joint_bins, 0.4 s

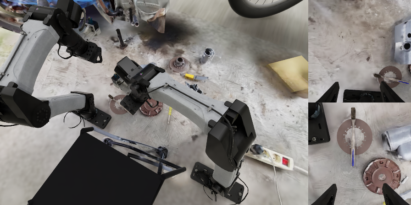R joints 74 113 96 -56 -3 -6, 112 120 114, 2 30 -95, 99 -16 -3, 74. L joints 18 56 61 -77 5 12, 181 355 183, 31 2 -95, 9 -100 1, 66. Camera -99 -76 700, 38 19 -91, 47 -88 1

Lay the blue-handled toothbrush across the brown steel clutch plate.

done
